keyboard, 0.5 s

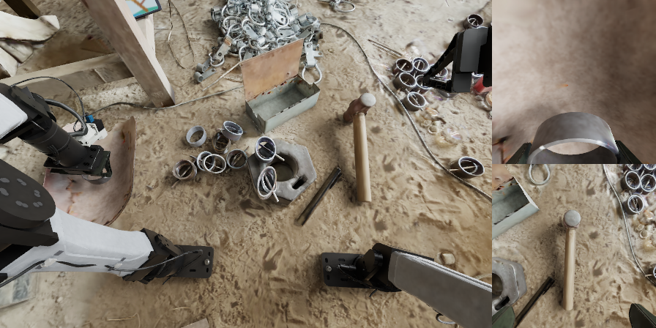R 309 235 228, 2 87 49, 100 -1 -2, 92. L -421 481 185, -13 99 -9, 99 12 -5, 65. Camera 542, -4 92 39, 100 4 0

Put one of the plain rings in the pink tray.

L> f8 s2 x42
